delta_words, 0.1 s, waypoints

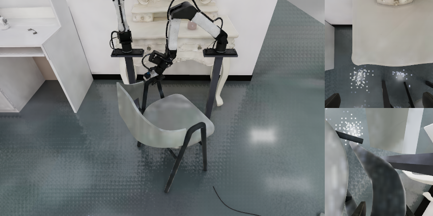R -96 751 1047, -55 84 0, -62 -40 68, 39. L -279 277 1428, 2 87 49, 100 0 -4, 94. Camera 597, -2 69 72, 100 3 0

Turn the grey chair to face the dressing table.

R left 40 up 10 near 24 tipaway 2 ccw 10 tipleft 1 close 39 L right 0
